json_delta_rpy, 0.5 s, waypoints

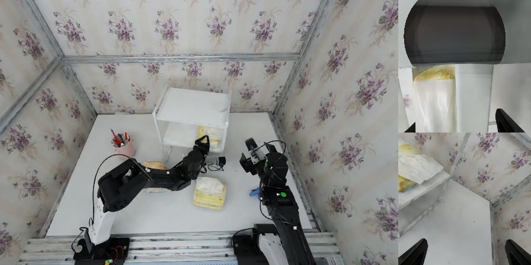R 297 -297 240, 95 4 -32, 20 -86 47, 93. L 398 -110 157, 92 -37 -12, -11 4 -99, 71. Camera -133 -61 870, 64 -2 -77, -2 -100 1

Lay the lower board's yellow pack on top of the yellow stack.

{"right": {"grip": 1.00}, "left": {"position": {"x": -44.0, "y": 7.9, "z": -16.2}, "rotation": {"roll": 1.7, "pitch": 1.6, "yaw": -1.8}, "grip": 0.75}}
